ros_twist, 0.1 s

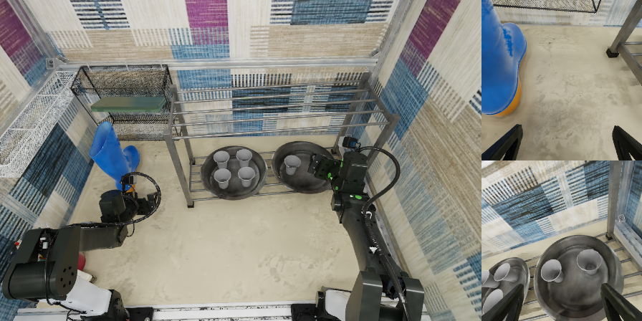R 406 -338 242, 92 4 -38, -9 -94 -33, 83. L 393 300 75, 87 -10 -48, -7 -99 8, 93. Camera -111 -64 885, 63 0 -78, -2 -100 -1

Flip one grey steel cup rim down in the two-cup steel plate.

right_twist: {linear: {x: 0.052, y: -0.037, z: -0.106}, angular: {x: -0.33, y: 0.16, z: 0.03}}
right_gripper: {position: 0.080}
left_twist: {linear: {x: 0.000, y: 0.000, z: 0.000}, angular: {x: 0.00, y: 0.00, z: 0.00}}
left_gripper: {position: 0.093}
